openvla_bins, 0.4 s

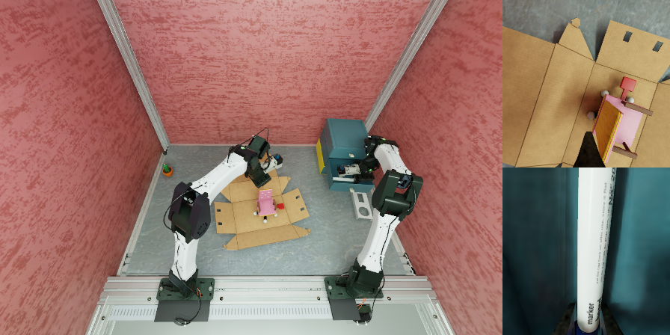R 502 60 975, -2 58 81, 3 -81 58, 20. L 53 59 860, 36 42 84, 49 68 -55, 0. Camera 869, 2 -64 -77

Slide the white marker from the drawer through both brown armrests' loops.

131 124 126 132 130 129 26 128 128 128 128 128 128 0
